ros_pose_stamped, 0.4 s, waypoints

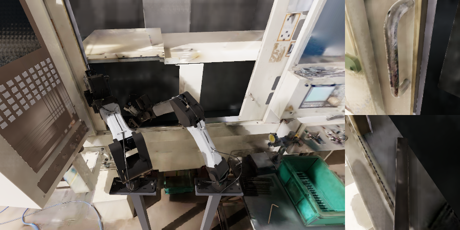R 377 266 214, 30 71 -64, 92 -39 0, 46. L 281 387 480, 77 59 -27, 61 -79 0, 44. Camera -405 5 903, 78 1 -63, 1 -100 -1
right_pose: {position: {x: 0.3768, y: 0.2662, z: 0.2143}, orientation: {x: -0.752, y: -0.502, z: -0.356, w: 0.236}}
right_gripper: {position: 0.0455}
left_pose: {position: {x: 0.2810, y: 0.3869, z: 0.4798}, orientation: {x: -0.753, y: -0.255, z: -0.574, w: 0.195}}
left_gripper: {position: 0.0436}

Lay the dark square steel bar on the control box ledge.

right_pose: {position: {x: 0.3978, y: 0.3245, z: 0.1596}, orientation: {x: -0.752, y: -0.503, z: -0.354, w: 0.236}}
right_gripper: {position: 0.0457}
left_pose: {position: {x: 0.2811, y: 0.3869, z: 0.4800}, orientation: {x: -0.753, y: -0.256, z: -0.574, w: 0.195}}
